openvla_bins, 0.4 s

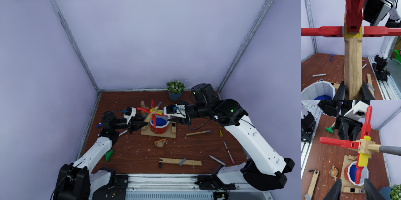R 90 73 591, -74 23 64, -1 -94 33, 39. L -24 113 672, 100 -9 -1, 6 72 -69, 24. Camera 895, -3 -64 -77

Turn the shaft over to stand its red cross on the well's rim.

132 147 132 168 136 132 108 128 128 128 128 128 128 0
